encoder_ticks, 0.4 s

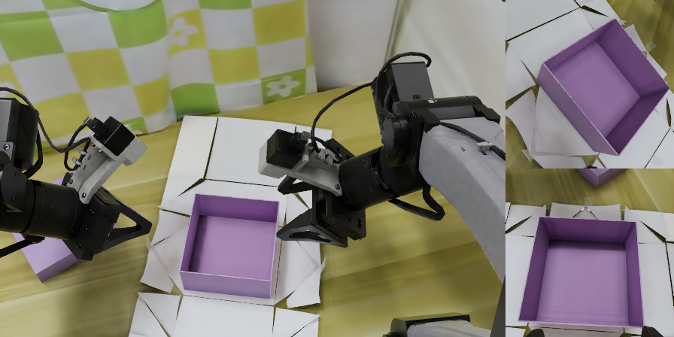R joints -9 64 41 -54 -46 -76, 213 -134 123, 25 70 -67, 95 -32 2, 60. L joints -15 82 50 -39 46 32, 242 41 114, 2 -75 -67, -83 -39 40, 0. Camera -125 0 726, 55 -15 -82, -26 -97 0
1944,2780,2517,1429,1522,1185,60,1873,2977,2619,1601,2574,2413,0

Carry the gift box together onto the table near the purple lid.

1862,2755,2455,1378,1548,1099,60,1850,2985,2595,1683,2502,2346,0
